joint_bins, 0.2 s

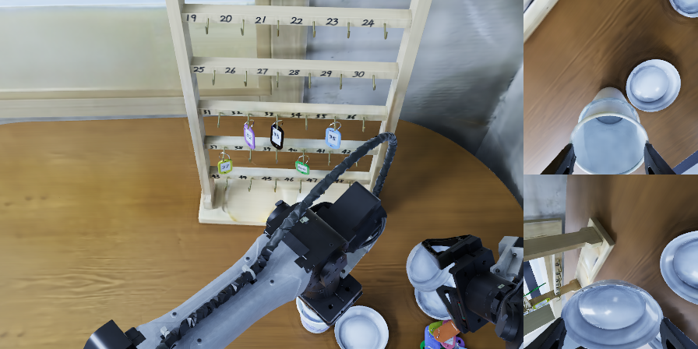R joints -19 77 44 -21 -38 50, 336 -238 122, 64 43 -64, -55 -34 -76, 80. L joints -45 114 100 -65 0 1, 300 -71 120, 13 -13 -98, -72 -70 0, 59. Camera -2 -2 947, 51 2 -86, 1 -100 -2

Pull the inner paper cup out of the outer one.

128 128 128 128 128 128 206 128 132 166 92 127 125 160
